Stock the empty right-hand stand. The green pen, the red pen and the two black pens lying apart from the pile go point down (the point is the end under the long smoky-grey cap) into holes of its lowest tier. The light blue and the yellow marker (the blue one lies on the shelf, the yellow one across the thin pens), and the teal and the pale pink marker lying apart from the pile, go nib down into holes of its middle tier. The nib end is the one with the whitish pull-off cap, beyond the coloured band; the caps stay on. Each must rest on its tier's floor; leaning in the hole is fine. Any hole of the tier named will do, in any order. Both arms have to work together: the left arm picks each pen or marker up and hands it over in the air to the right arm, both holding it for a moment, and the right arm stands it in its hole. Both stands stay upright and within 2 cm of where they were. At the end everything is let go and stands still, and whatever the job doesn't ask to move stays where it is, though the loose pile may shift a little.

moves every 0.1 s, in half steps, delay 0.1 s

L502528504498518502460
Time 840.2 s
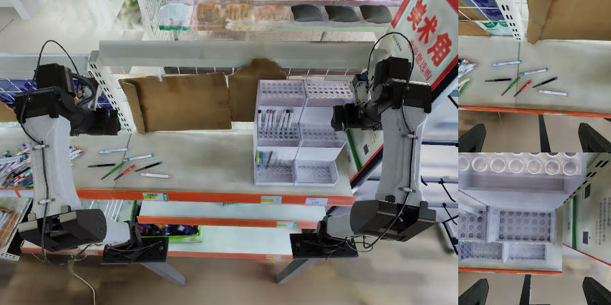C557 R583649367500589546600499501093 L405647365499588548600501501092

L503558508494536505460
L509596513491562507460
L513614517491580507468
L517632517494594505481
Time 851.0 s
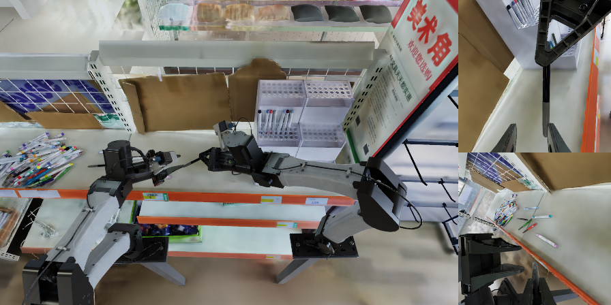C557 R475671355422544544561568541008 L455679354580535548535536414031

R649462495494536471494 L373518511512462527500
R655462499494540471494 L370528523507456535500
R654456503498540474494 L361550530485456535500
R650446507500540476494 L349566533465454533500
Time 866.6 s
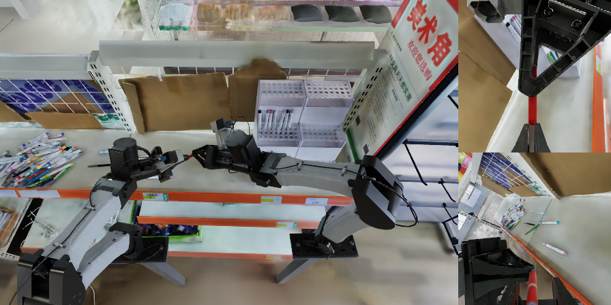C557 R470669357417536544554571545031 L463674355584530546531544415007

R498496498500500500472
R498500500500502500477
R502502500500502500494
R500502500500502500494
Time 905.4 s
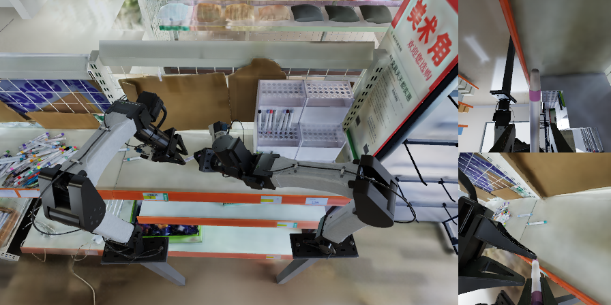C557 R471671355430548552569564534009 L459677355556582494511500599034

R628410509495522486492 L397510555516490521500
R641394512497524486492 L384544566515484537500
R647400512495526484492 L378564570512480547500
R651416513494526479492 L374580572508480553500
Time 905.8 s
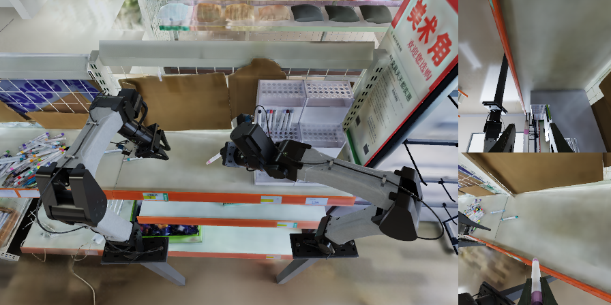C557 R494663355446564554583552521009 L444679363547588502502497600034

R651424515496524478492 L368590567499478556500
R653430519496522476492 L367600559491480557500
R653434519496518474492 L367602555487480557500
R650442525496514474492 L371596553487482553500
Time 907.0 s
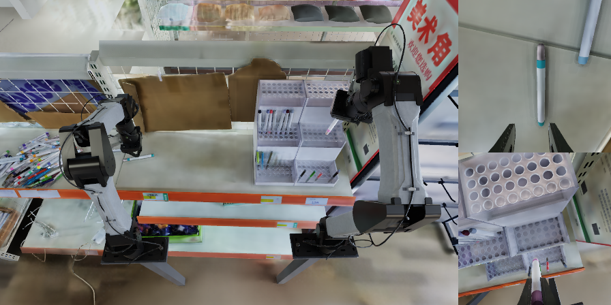C557 R579642372507587550596508473009 L406711384494600499484500599034

R580518533493490485492 L483498511503498506500
R542536520497488492492 L485498507
R515548513498488496492 L492500503
R496546498496490502492 L496502502
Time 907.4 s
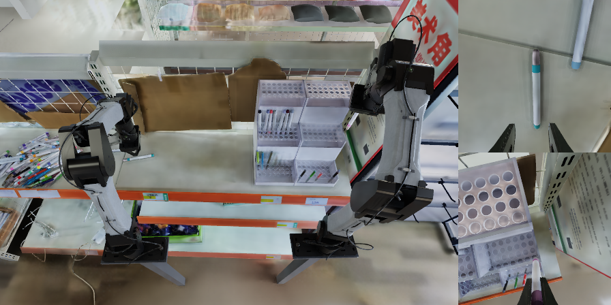C557 R592644378514587547596499473009 L404710385491600500483498598034

R491526489498492504492
R491506489502494502492
R491500491504494502492
R493504493
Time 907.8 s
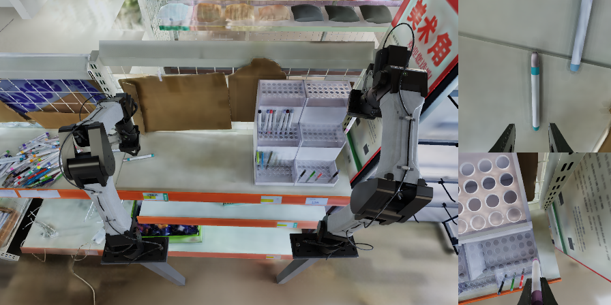C557 R592648378514588546597498475009 L404711385490600500483498598034

R493506493
R493504493
R494502498
hold
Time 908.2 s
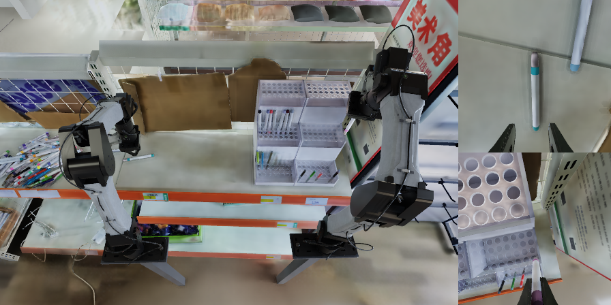C557 R592649377512588547597499477009 L403711386490600500483498598034

hold
hold
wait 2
R499504494 L498514500
R497510490 L496528502
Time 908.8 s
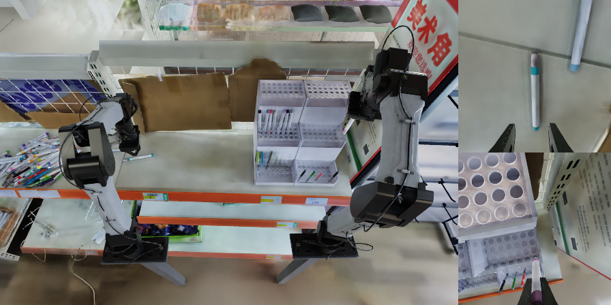C557 R591649377511588547597499478009 L403711386490600501483497598034

R497514492 L494540498500498500500
R498514496 L495548488
R498516498 L498552478494500499500
R498516500 L498550478494500499500
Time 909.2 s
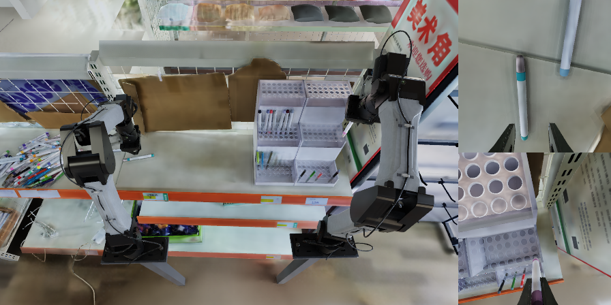C557 R591651376511587547597499478009 L402715389490599506482493598034

R498516500 L500544478492500499500
R498516500 L498540478492500499500
R500518500 L500538478494500499500
R500518500 L500534478494500499500
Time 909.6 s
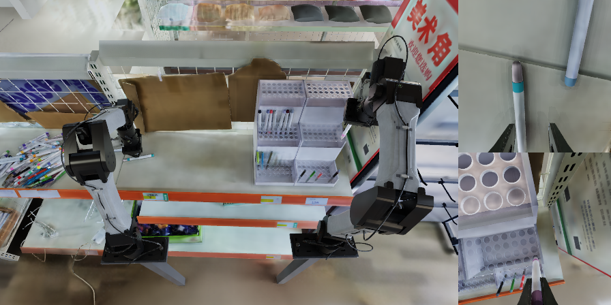C557 R591654376511587547597499478009 L402720390490599506481492598034

R500520500 L500526476492500499500
R498520500 L502520476492500499500
R498520500 L502518476492502499500
R498520500 L502518476492502499500
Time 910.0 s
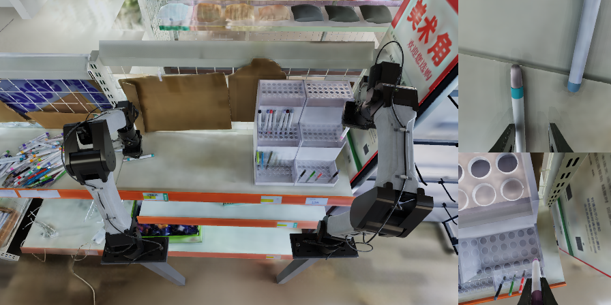C557 R591658376511587547597499478009 L401722389490599506481492598034

R498514498 L502516478492502499500
R498508498 L502516478492502499500
L502512482
L501506490
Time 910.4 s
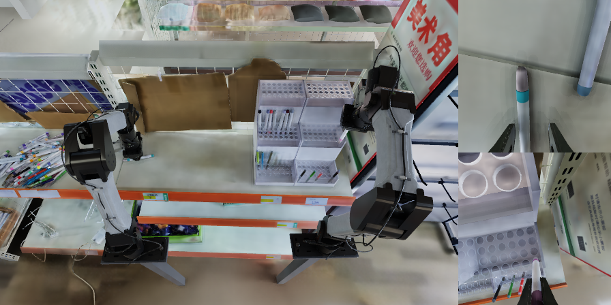C557 R591660376511588547597499478009 L401723388490599504481494598034

L500502496
hold
hold
R502512500 L500500498500500500465
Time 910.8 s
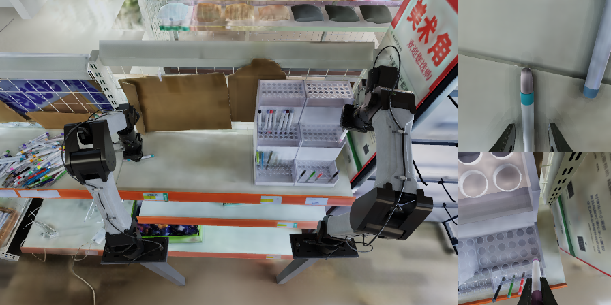C557 R591660376511588547597499478009 L402724387490599503482495598034

R502524500 L500500498500500500465
R500534498 L500500498500498500490
R500536498 L500500500500498500491
R500530498 L500500500500498500491
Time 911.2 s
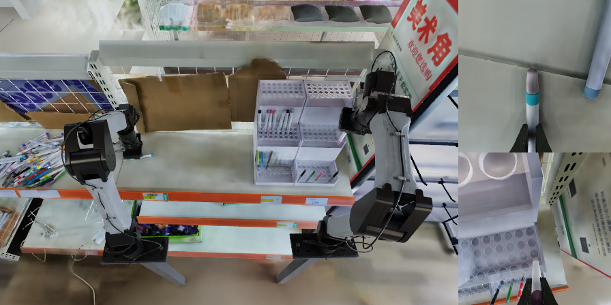C557 R591664376511587547597499478009 L402724387490599503482495598009

R500524498 L500500500500498500491
R500512498498500500514
R500504498498500500513
R500500500500500500510
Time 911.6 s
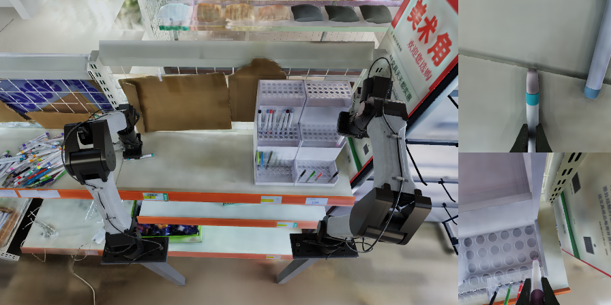C557 R591668376511588547597499478016 L402724387490599503482495598009

hold
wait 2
R499476494 L499472494
R497452486 L499444488
R484416479502500502500 L509404485504502496491
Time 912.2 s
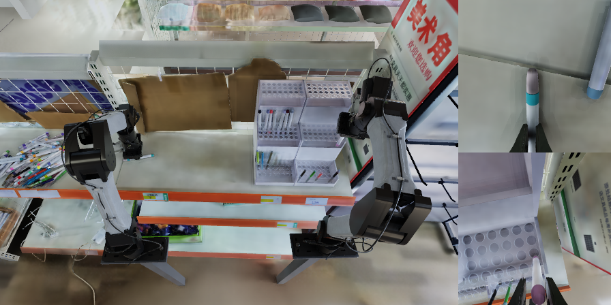C557 R591667374511589545597499478021 L402724385490600500481498598009

R470390479510498503500 L518364496517504493491
R422414475513494509513 L552348500530506482491
R380446472515490517513 L587356497537510471491
R357468462514492523506 L618378482531514461491
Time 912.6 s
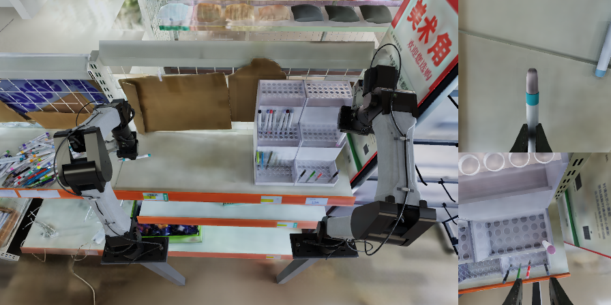C557 R582655369506588547599502483031 L405708378494600500481499598009

R353478457512496527500 L641396468526520454491
R355492454508498529500 L650414455519522447491
R361500460506502529500 L653420447515522445491
R363506464505502531500 L655422443509526443491
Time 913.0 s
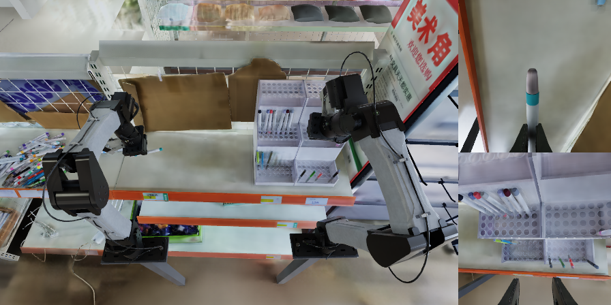C557 R554650362487583554599517499033 L423693372513599510489491599009

R362510468505502533500 L658422439503528442491
R364518470507500535500 L654426439497530444491
R364522472509498535500 L650430440493530445491
R366530473509494537500 L631432451494526451491
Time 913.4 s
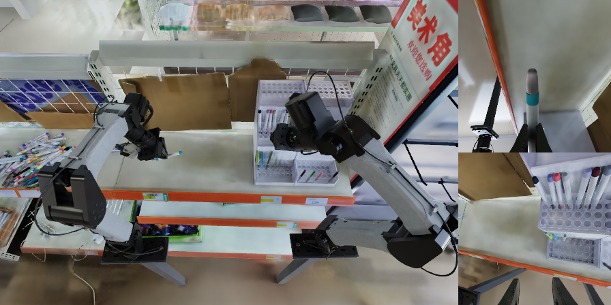C557 R527651356465574557593535512033 L445685362538593504501495600009

R366534475509492537500 L614430459496522455491
R368542475509488537500 L576438478501514466491
R365546477509484535500 L549450490504508474491
R369560485506484529500 L530458499506504482491
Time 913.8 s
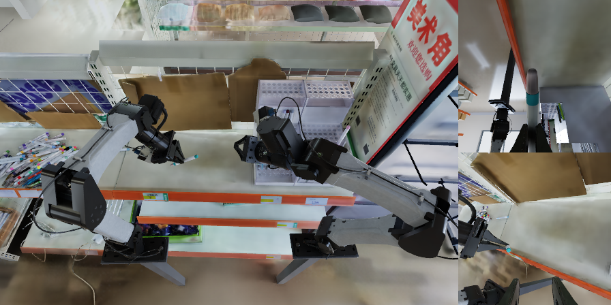C557 R500653351439555558577557527033 L458681356551586494510501599009

R370572493504486520500 L524462500507504487491
R389574509501490510500 L522464500509506487491
R404572520498492502500 L522464500509506489491
R427562528 L518470500507504491491
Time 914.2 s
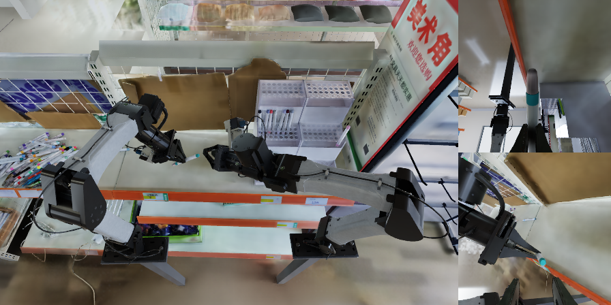C557 R479660352427540555564567537033 L460680356554584494510500599009

R440550527496498496500 L510478499507504493491
R460522521 L504486498
R473496514 L500494500
R481482508 L500498500
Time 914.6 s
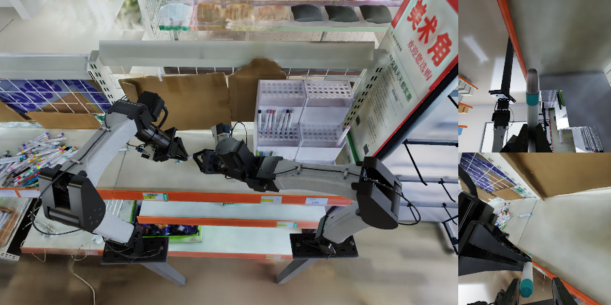C557 R471671355427544553566566536033 L462677356557582495512498599009

R483480507
R485484507
R485486507
R488492505
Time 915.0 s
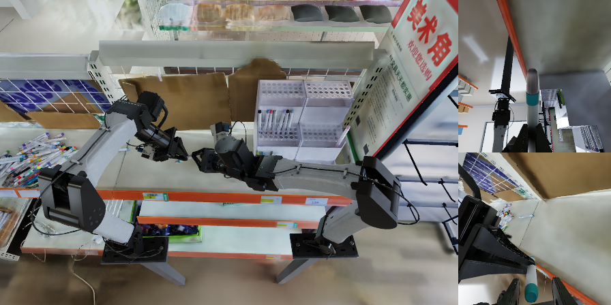C557 R470669355427542553565566537033 L462676356557582495512497599009

R494500503
hold
hold
hold
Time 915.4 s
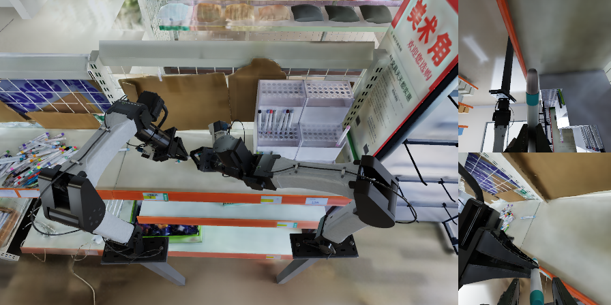C557 R469668355427542553565566537033 L462676356557582495512497599009

hold
hold
hold
R500500500500500500467
R500500500500500500467
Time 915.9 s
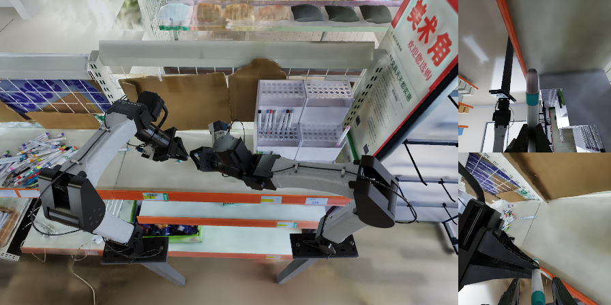C557 R469668356426542553565567537022 L462676356557582495512497599009

R500498500500500500490
R500498500500500500492
R500498500500500500492
R500498500500500500492
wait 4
L500502500500498502526
L500502500500498502526
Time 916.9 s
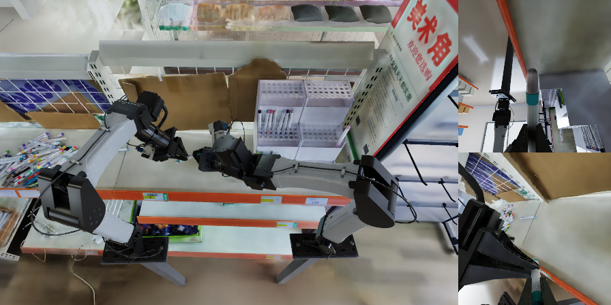C557 R469668356426542553565567537009 L462676356557582495512497599013

L498502500498500502518
R502506500
R502508500
R502508500
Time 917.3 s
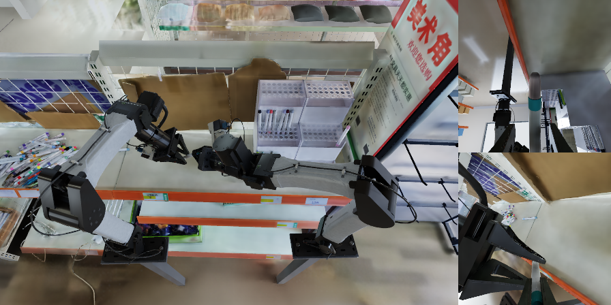C557 R469667356426541553564567537009 L462676356557582495513497599034

R530498499497502492492 L473492508
R558488499495506486492 L447484512500498502500
R596454500493512483492 L413492533507492509500
R616416502497514486492 L393508549515488515500
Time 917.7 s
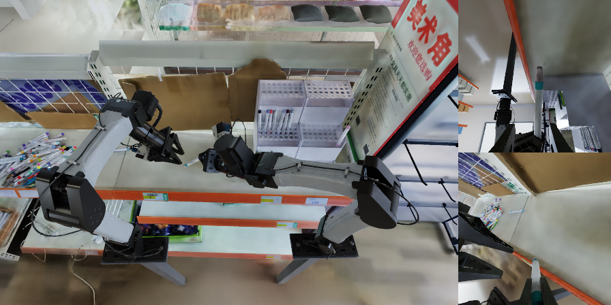C557 R476672355433553552573560532009 L456674355556583495510499600034

R630398505499518486492 L377534560516486525500
R636402507500518482492 L368550563513484533500
R642414508500518478492 L362562563509484537500
R643420512500516476492 L358568560507484539500
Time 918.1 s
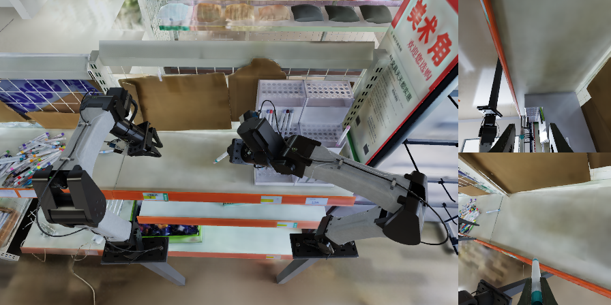C557 R499662355449567553585550519009 L437678365546588508498492600034

R643426514500514476492 L355574550501486540500
R641430518500512474492 L354578542496486542500
R641438520500508474492 L351582532492490544500
R638444524498506472492 L349582525490492543500
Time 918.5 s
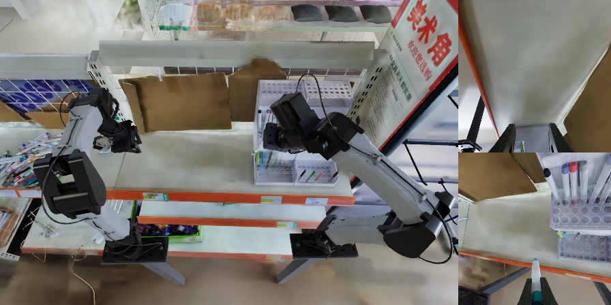C557 R526652358469578554594535503009 L415688375527595515489488599034

R636454532498502472492 L355582534488494541500
R633464541497500470492 L360582546489496539500
R630480549493496469492 L370574563489498537500
R628486555493494469492 L380566568489498535500
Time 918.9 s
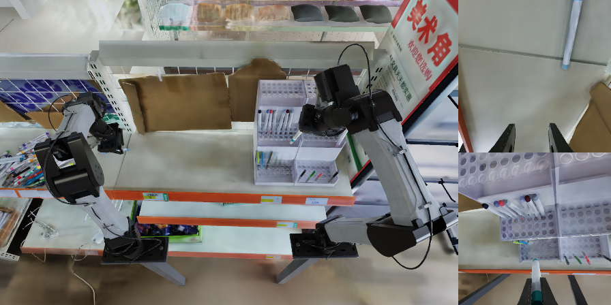C557 R553644364488584553597520489009 L394701382508599512486489598034

R618488554492490473492 L398552564491500531500
R610488551494490473492 L411546553492500525500
R587504541496488478492 L437528529494500518500
R569520534496490482492 L459518511497500512500
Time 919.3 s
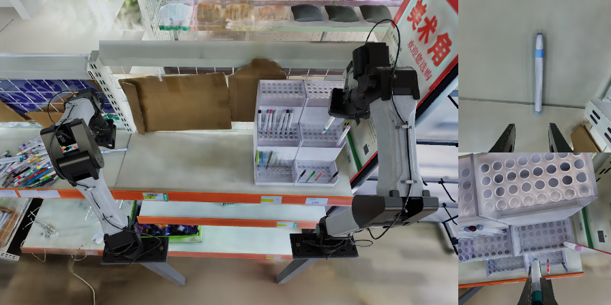C557 R575642374502587549598506484009 L380709393495599509487491599034

R539534519497490488492 L476510500497500508500
R517548509497490492492 L480508502498500506500
R502546496494492496492 L482508500
R499524488496494498492 L484510501
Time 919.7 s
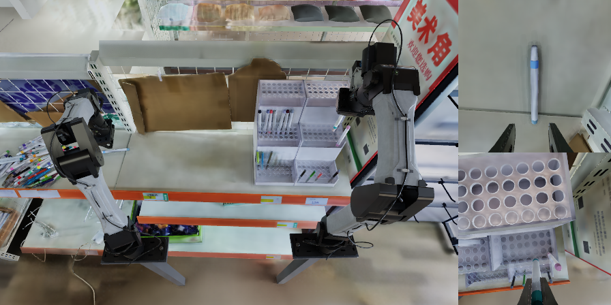C557 R582648379506588547599500486009 L378709394492599508487491599034

R499502488 L488512499
R497498490 L492510499
R497500490 L496504502
R497500490
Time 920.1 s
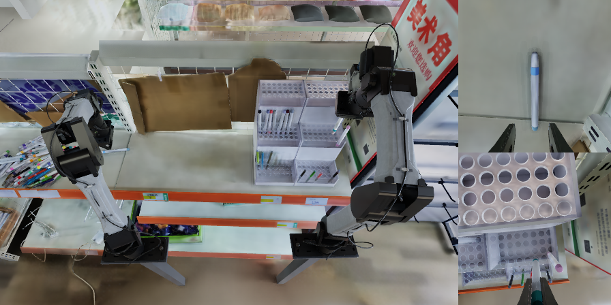C557 R583649378506589546599500487009 L376711394491599507487492599034

R497500492
R498502496
hold
hold
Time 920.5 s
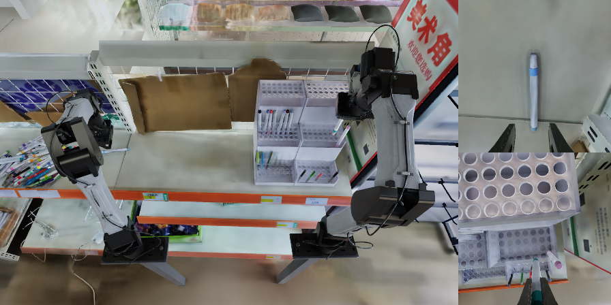C557 R582649377506588547599499488009 L376711394490599507487492599034

hold
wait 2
R498506498 L498514502
R499510494 L494526501
R499512494 L494538499
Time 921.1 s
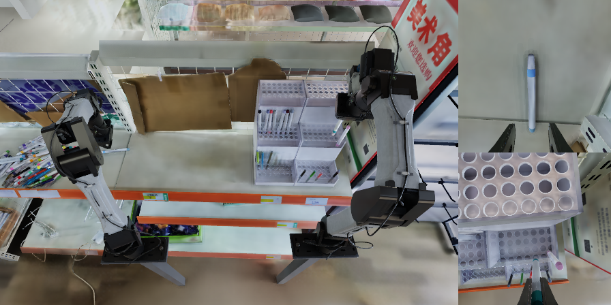C557 R582650377506588547599499488009 L375711395490599509487490599034

R498510496 L497548492
R500512498 L501552486494502498500
R500512498 L504552480492502495500
R500514498 L504548478490502495500
